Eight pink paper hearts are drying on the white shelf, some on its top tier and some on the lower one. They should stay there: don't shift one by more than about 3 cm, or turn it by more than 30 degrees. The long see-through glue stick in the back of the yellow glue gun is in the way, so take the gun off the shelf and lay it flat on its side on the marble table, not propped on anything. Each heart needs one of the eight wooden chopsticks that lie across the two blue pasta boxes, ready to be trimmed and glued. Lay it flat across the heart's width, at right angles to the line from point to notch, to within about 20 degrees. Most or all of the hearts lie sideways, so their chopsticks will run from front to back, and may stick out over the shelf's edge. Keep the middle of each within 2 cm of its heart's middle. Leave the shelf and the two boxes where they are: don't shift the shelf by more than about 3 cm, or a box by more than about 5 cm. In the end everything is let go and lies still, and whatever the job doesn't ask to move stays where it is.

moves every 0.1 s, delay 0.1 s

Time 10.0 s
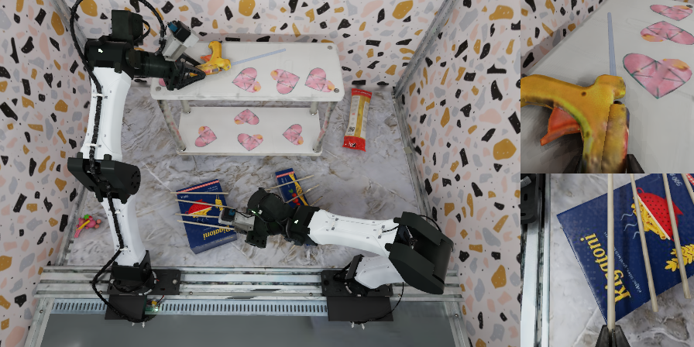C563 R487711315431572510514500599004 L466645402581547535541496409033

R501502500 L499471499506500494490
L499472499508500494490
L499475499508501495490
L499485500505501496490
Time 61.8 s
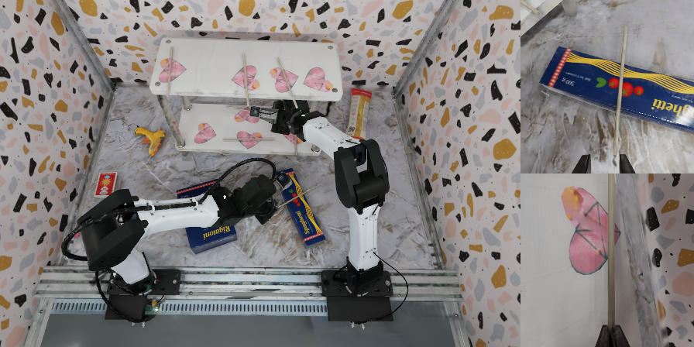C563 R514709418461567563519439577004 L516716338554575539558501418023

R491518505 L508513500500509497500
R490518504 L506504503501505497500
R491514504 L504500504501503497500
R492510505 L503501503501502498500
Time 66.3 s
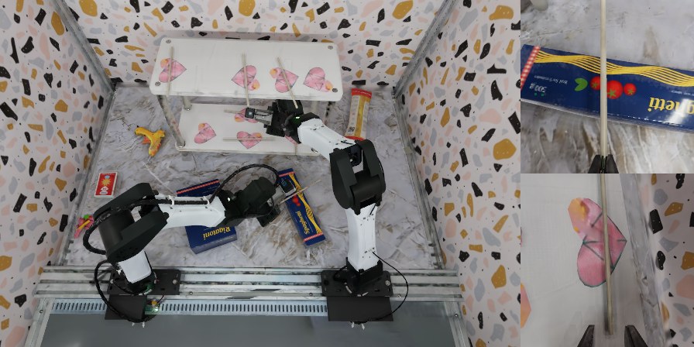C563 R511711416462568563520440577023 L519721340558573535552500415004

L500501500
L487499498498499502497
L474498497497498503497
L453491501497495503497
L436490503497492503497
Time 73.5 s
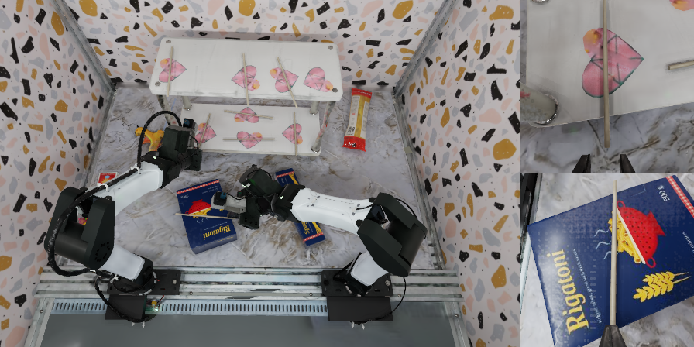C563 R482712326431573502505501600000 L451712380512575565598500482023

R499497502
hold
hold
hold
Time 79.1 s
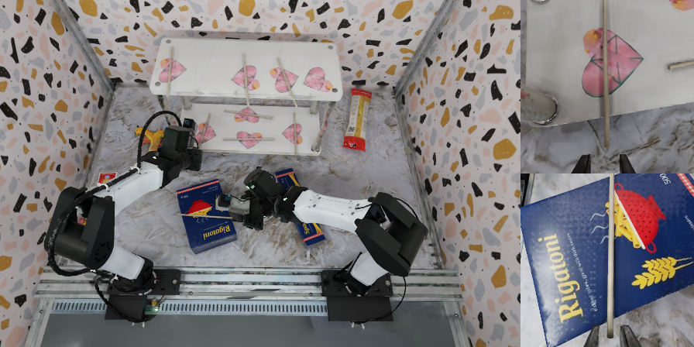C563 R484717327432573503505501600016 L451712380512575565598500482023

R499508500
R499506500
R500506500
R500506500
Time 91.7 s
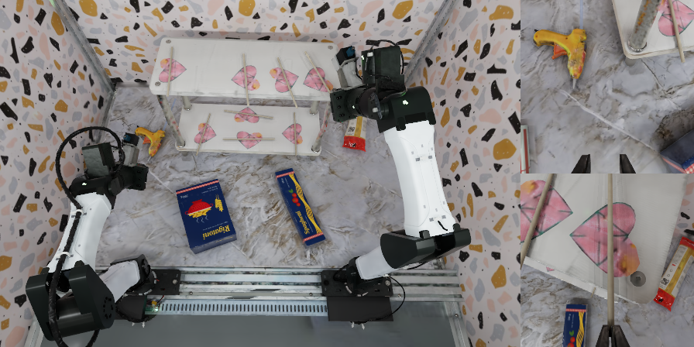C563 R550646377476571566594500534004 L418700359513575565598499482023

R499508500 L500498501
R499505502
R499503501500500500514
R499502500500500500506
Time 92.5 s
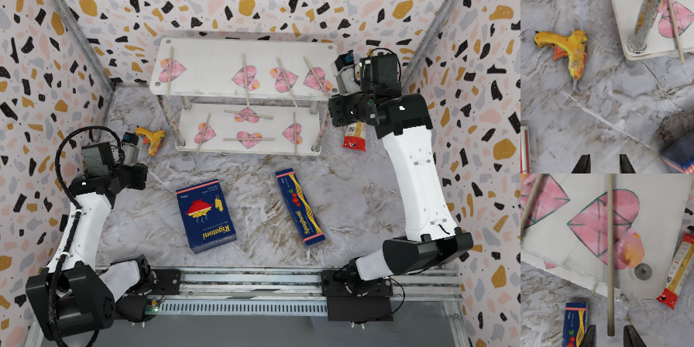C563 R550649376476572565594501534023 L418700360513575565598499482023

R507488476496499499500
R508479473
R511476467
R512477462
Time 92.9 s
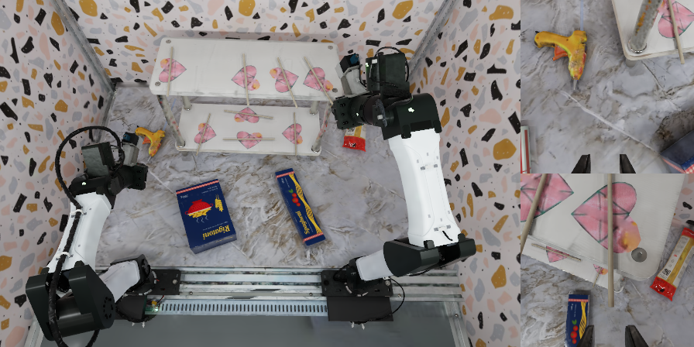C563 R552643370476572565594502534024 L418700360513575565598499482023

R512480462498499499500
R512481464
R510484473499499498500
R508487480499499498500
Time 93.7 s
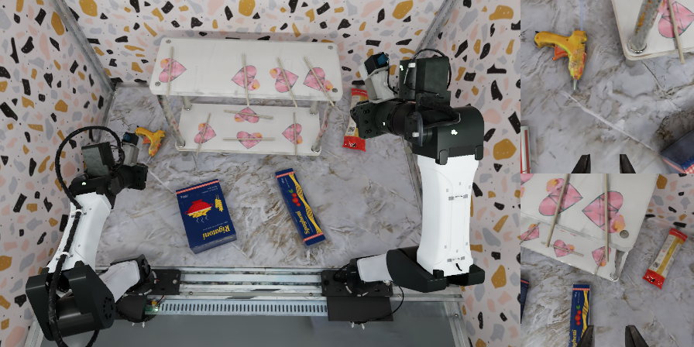C563 R557631358476570567595501533024 L418700360513575565598499482023

R500504498
R500504498
R500503499
R499502501
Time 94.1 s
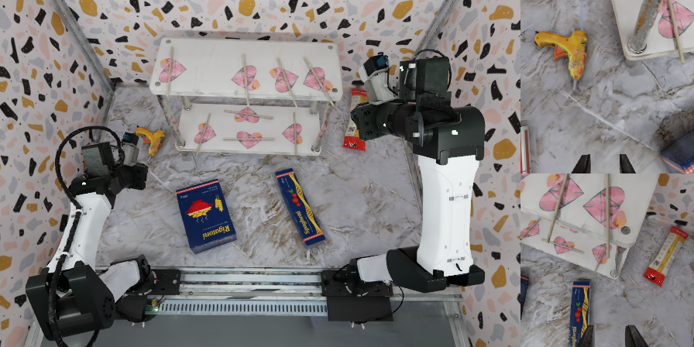C563 R557632357476571566594500534024 L418700360513575565598499482023

R499503502
R500502502
hold
hold
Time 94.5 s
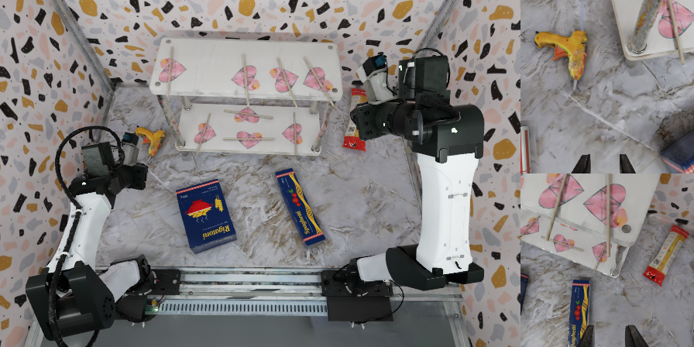C563 R557632357476572565594500534024 L418700360513575565598499482023

hold
hold
hold
hold
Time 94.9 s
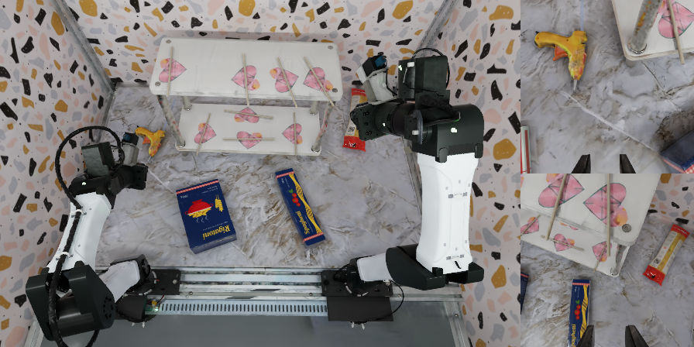C563 R557632357476572565594500534024 L418700360513575565598499482023

hold
hold
hold
hold
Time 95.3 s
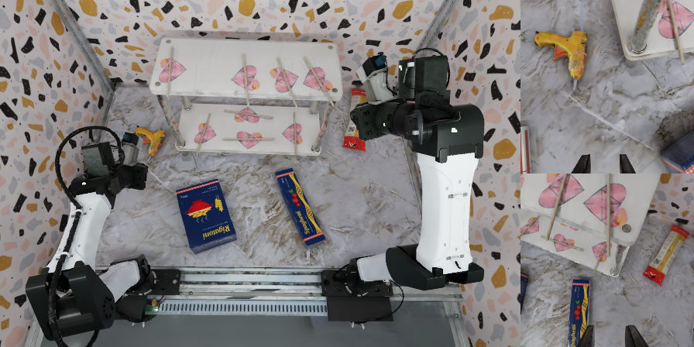C563 R557632357476572565594500534024 L418700360513575565598499482023

hold
hold
hold
hold
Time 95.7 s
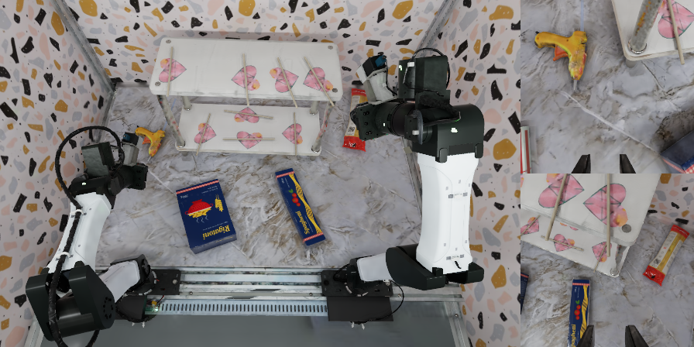C563 R557632357476572565594500534024 L418700360513575565598500482023

done
